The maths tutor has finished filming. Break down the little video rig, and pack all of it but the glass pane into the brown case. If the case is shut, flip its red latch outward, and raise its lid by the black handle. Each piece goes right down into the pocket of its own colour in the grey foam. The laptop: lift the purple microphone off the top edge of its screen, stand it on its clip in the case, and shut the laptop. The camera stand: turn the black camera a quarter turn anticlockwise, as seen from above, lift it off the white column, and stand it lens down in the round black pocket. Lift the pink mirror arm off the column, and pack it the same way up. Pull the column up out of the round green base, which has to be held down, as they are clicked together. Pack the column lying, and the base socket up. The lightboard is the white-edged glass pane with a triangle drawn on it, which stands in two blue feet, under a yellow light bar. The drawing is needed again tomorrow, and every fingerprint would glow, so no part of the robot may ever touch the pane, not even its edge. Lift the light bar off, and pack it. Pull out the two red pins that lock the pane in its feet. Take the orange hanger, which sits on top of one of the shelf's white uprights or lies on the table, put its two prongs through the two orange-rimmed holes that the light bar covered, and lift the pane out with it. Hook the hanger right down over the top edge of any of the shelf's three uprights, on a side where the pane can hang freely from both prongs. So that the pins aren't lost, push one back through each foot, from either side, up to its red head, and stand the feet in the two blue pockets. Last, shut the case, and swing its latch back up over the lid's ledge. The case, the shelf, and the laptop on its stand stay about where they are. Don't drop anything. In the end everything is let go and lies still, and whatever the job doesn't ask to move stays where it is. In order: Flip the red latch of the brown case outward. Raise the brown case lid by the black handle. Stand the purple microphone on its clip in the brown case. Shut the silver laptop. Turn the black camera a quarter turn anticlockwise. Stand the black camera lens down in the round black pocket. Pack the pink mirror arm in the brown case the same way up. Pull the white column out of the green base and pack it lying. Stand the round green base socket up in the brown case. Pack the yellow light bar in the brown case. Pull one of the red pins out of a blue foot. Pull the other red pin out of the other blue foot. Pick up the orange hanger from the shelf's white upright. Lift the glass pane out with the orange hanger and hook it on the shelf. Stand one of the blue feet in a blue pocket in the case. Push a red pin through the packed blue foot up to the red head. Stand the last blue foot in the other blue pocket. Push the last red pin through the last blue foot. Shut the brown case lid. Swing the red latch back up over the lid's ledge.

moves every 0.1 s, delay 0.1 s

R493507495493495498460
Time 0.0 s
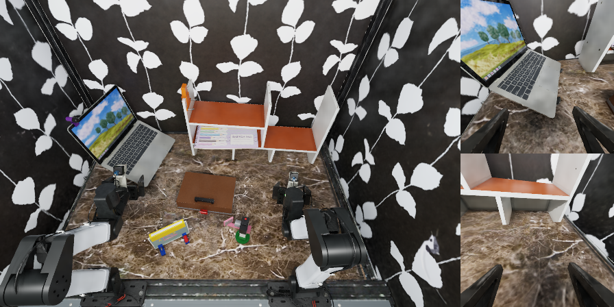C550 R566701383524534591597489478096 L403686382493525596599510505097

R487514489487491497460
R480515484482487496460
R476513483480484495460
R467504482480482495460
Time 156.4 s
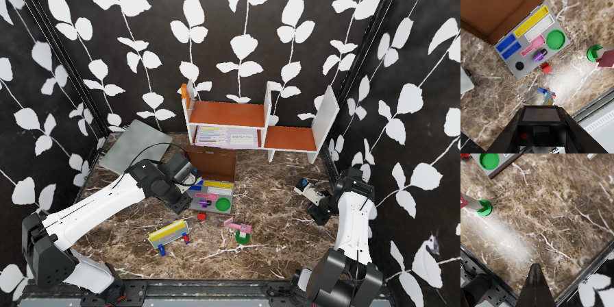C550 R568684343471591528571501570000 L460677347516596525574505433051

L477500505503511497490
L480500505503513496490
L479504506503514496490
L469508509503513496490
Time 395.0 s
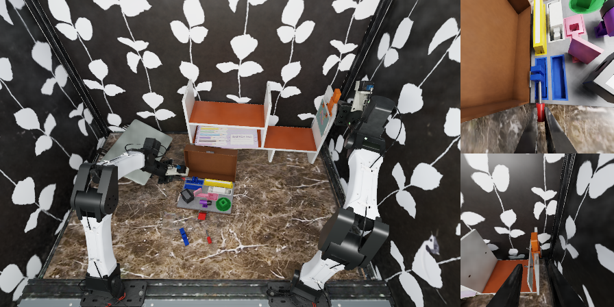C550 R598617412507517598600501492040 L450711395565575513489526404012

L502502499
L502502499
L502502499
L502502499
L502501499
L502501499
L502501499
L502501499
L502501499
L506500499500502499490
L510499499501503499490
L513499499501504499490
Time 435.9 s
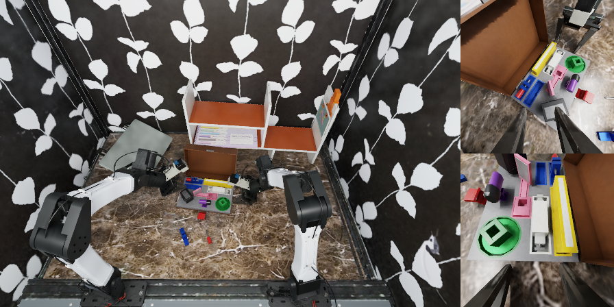C550 R507718378429570507510501599070 L455695378564569535547502412044

L493507482489466505500
L492509480488466505500
L490511478488466505500
L489511478488465505500
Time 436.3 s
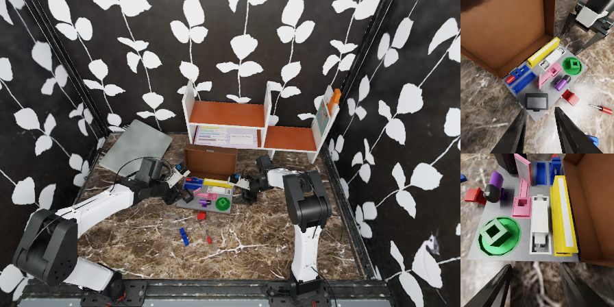C550 R507718378429570507510501599070 L457694369551575542567495426044

L488512476488465505500
L489512476488465505500
L488512475488465506500
L488513475488465506500
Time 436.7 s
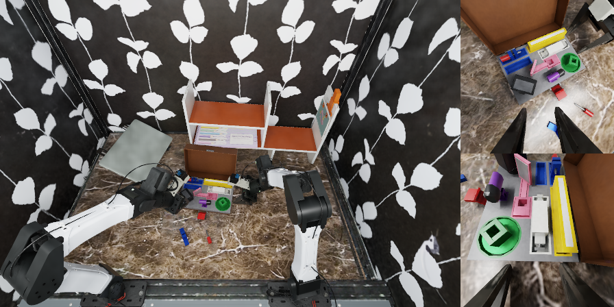C550 R507718378429570507510501599070 L458695359538581544584489446044

L487513475489466506500
L488511477490466506500
L489509478491466506500
L491507480492466506500
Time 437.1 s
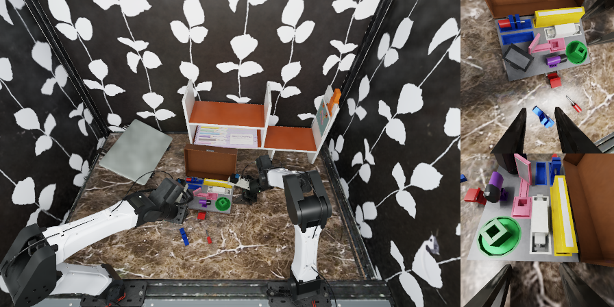C550 R507718378429570507510501599070 L458698348524589539595487470044

L493505482493467506500
L493506484493467506500
L493508484492467507500
L492509486492468507500
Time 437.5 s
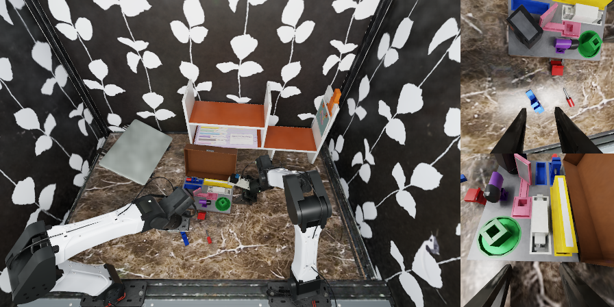C550 R507718378429570507510501599070 L459699339513593534599488497044

L493508489493471507500
L492507493496476507500
L493506495497479507500
L493506496497481507500
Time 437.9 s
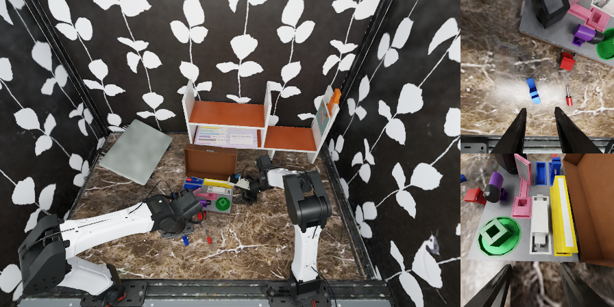C550 R507718378429570507510501599070 L460701334504596526597490521044

L494506497497483507500
L495506497498485506500
L497507498497486506500
L499508499497487507500
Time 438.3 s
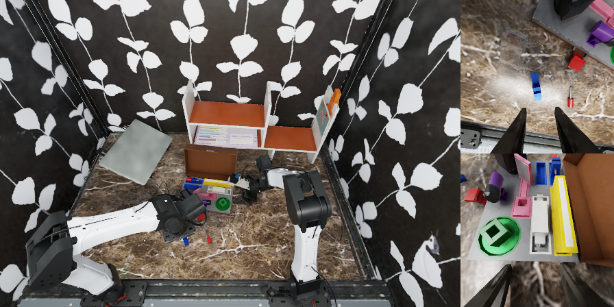C550 R507718378429570507510501599070 L460702332499598521594494535044

L500507501498489507500
L498506502499492506500
L496504502501495506500
L495503503501496506500
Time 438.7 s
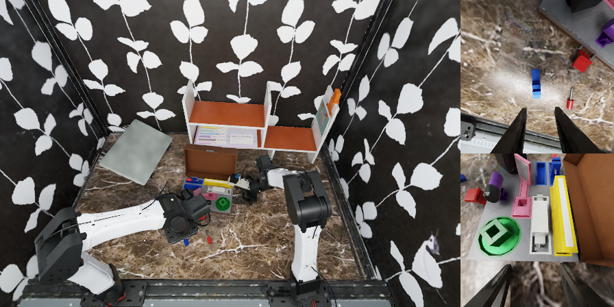C550 R507718378429570507510501599070 L461703331496598517590496542044

L495503504502497506500
L495503504502498506500
L495503504502498506500
L495503504502499505500
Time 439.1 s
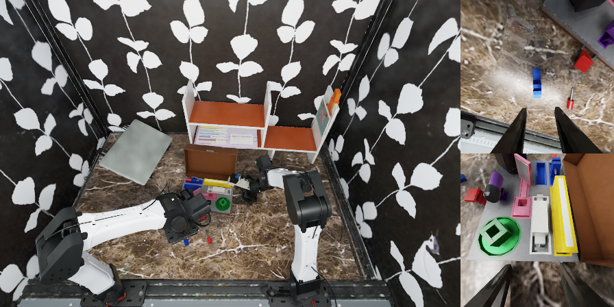C550 R507718378429570507510501599070 L461704331495599516590498544044

L496501504502499504500
L497500503502499503500
L498499502
hold
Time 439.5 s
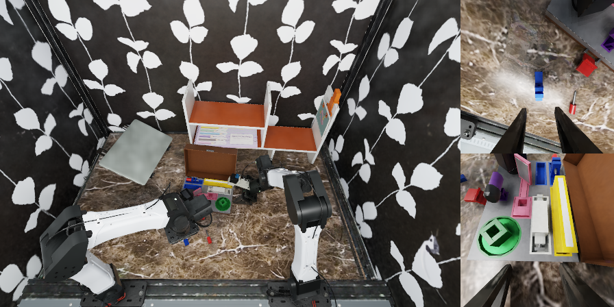C550 R507718378429570507510501599070 L460704331491598518589500545044

hold
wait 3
L500509502499501499500
L499517504
L499519504499501498500
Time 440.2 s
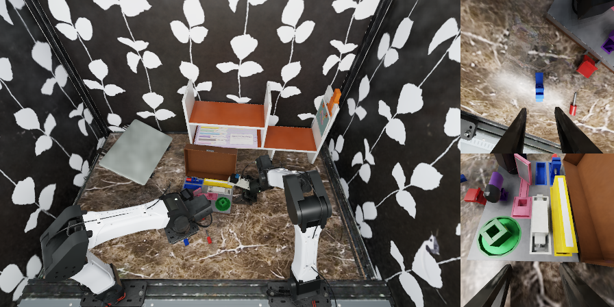C550 R507718378429570507510501599070 L460704332490598519589500545044

L498522503
L499520503
L500519502499501497500
L499517501498501497500
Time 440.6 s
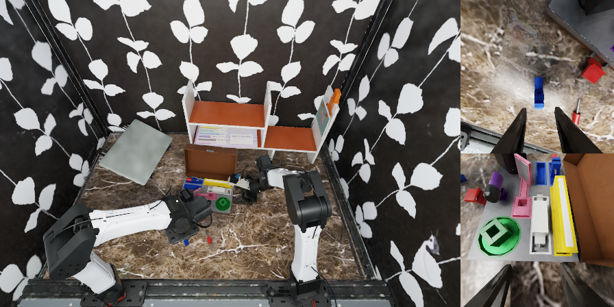C550 R507718378429570507510501599070 L459709333490598519589500545044

L499516501498501497500
L500513501498502498500
L500514500498502498500
L499514499498502499500
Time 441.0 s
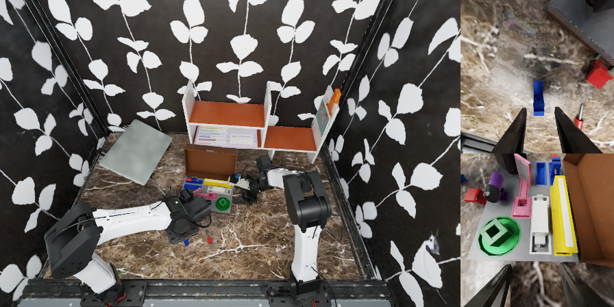C550 R507718378429570507510501599070 L459712334492598519589499545044

L498513499
L499511498
L499508498
L498507498
